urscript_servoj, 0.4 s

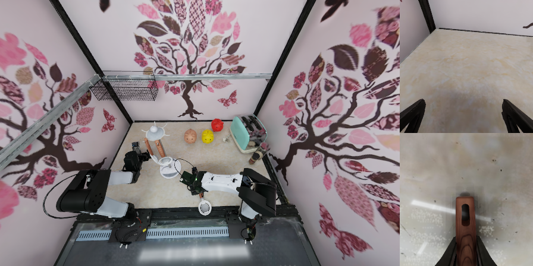R joints 65 94 51 -40 8 48, 145 -61 16, 17 3 -98, 28 -96 2, 23. L joints -1 91 21 48 -9 -3, 387 335 84, 91 17 -37, 18 -98 -2, 95. Camera -58 -59 799, 64 -2 -77, -2 -100 0
servoj([1.1285, 1.6485, 0.8875, -0.6958, 0.1460, 0.8346]) # right
rq_move(194) # right
servoj([-0.0223, 1.5892, 0.3638, 0.8440, -0.1646, -0.0604]) # left
rq_move(0) # left

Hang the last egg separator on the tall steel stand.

servoj([1.0651, 1.3852, 0.8977, -0.7596, 0.0810, 0.7160]) # right
rq_move(255) # right
